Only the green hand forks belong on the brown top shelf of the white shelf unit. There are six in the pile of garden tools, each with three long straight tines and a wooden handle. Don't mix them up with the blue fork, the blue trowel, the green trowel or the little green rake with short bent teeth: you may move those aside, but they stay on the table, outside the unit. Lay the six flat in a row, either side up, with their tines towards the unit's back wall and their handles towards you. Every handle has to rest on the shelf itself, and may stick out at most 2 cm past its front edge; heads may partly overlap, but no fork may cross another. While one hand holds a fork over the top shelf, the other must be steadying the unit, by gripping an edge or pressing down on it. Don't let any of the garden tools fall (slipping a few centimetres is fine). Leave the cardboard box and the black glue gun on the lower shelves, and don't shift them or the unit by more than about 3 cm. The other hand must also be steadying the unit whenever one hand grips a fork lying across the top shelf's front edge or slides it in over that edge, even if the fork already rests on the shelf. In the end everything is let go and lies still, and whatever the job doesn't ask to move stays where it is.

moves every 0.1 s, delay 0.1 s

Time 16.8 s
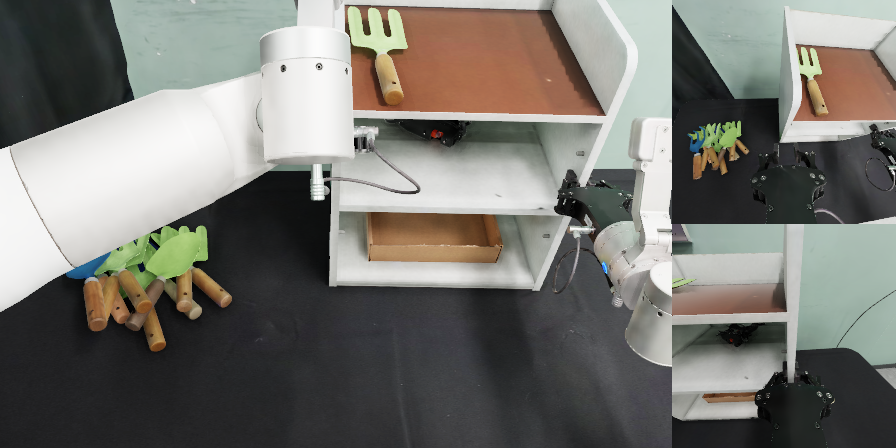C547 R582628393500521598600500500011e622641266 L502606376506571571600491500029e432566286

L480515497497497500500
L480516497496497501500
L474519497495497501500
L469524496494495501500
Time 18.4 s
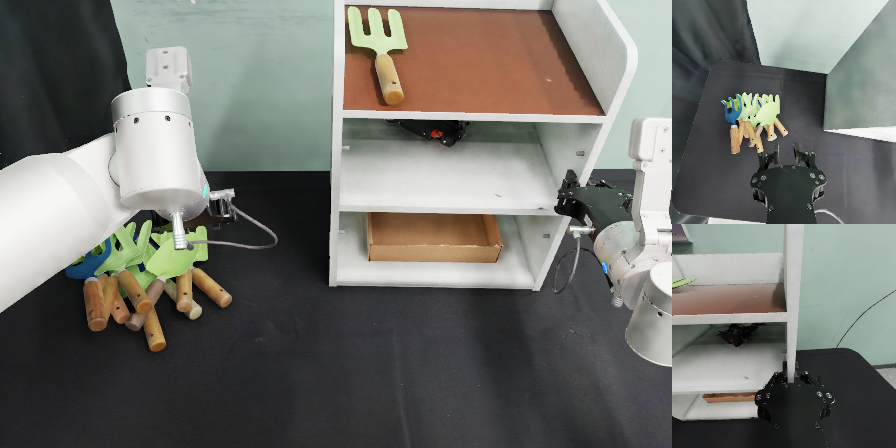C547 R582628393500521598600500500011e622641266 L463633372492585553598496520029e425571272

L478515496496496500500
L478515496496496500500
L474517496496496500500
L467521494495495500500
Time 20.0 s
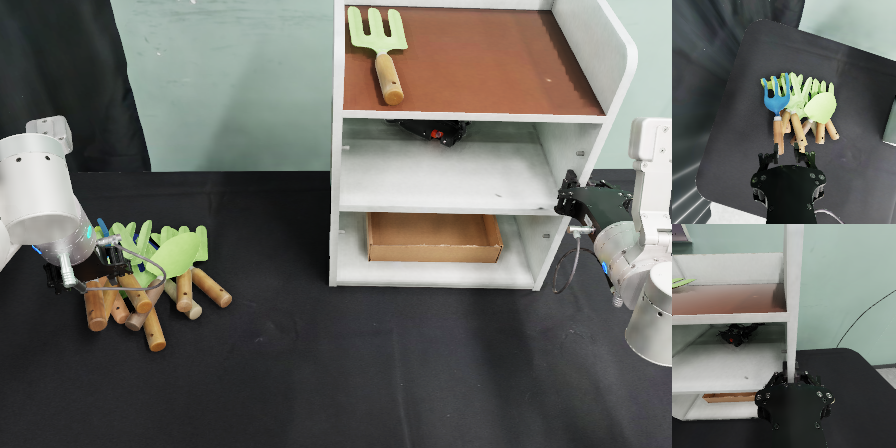C547 R582628393500521598600500500011e622641266 L430653366486592536593499538029e424575267

L494505498
L494505497499499500500
L493505496
L495504497
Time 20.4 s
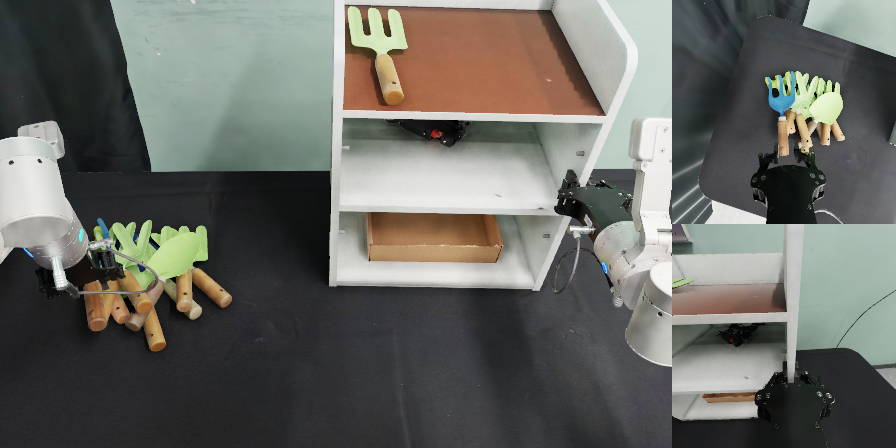C547 R582628393500521598600500500011e622641266 L428654366486593535592500539029e424575267

L498503498
hold
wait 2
L498511504499499500509
L497518508500499500509
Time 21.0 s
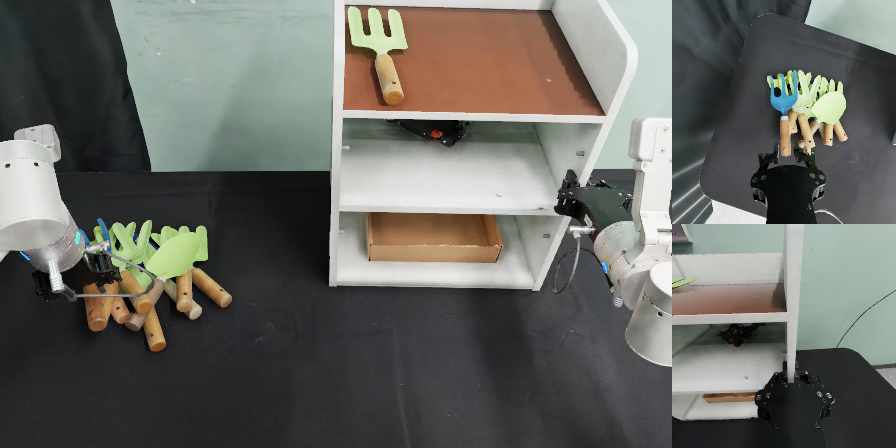C547 R582628393500521598600500500011e622641266 L426656365485593534592500539030e424575267

L497520508500500500506
L498512503
L499509503
L499510504
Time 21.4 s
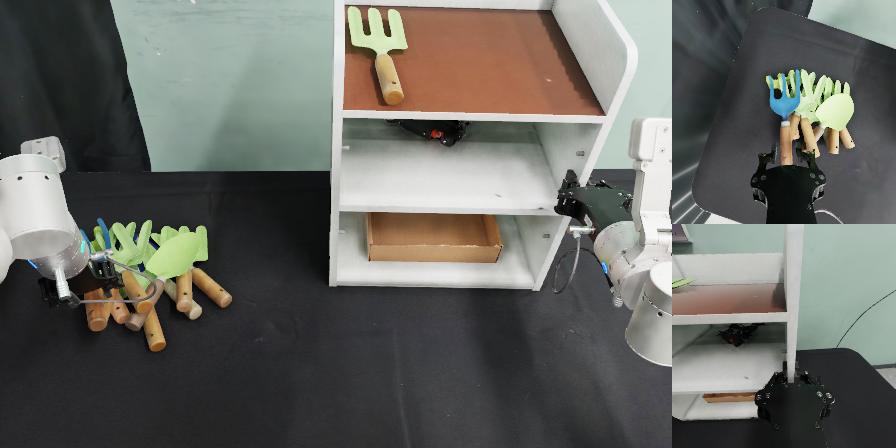C547 R582628393500521598600500500011e622641266 L425661368485593534592500540037e425576270

L499511503
L499509502
L500507502
L500507502
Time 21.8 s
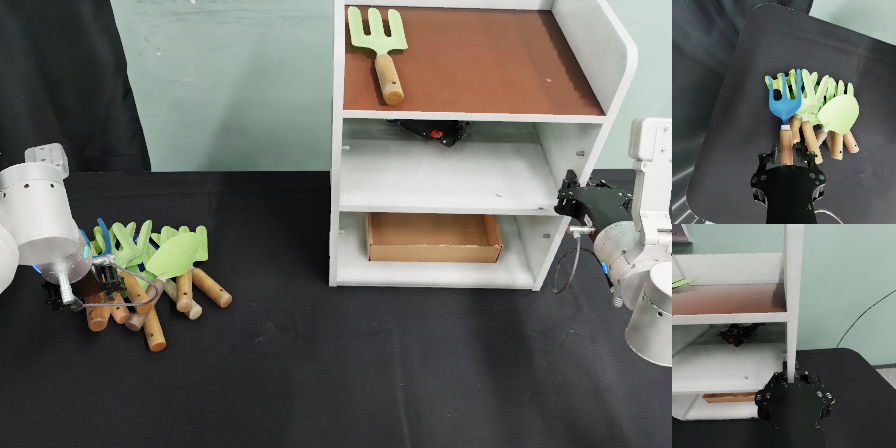C547 R582628393500521598600500500011e622641266 L425665369485593534592500540037e426577272

L499508503
L499507502
L500504501
hold
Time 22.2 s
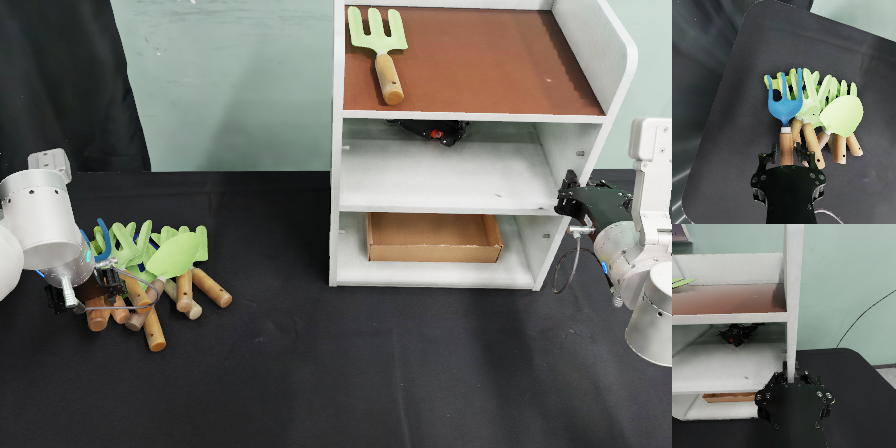C547 R582628393500521598600500500011e622641266 L425668370485593534592500540037e426578273

hold
hold
L500500501500500500463
L500500500500500500463
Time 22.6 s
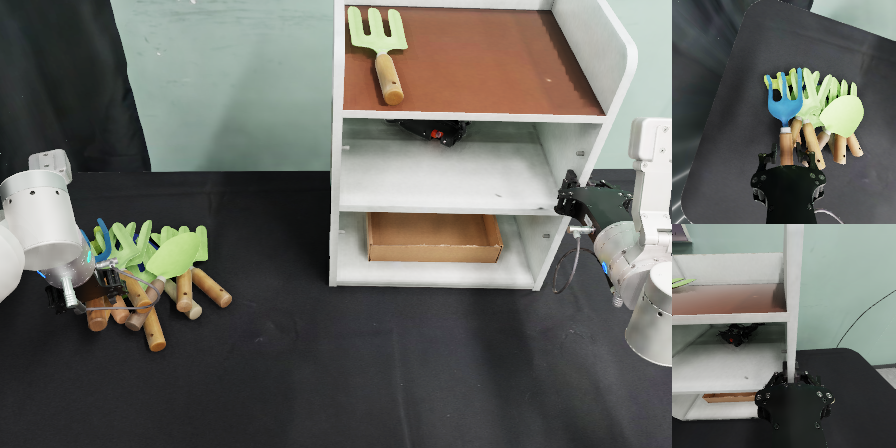C547 R582628393500521598600500500011e622641266 L425668370485593534592500540031e426578274

L500500500500500500474
L500500500500500500477
L500500500500500500477
L500500500500500500477
L500487500
L500474500
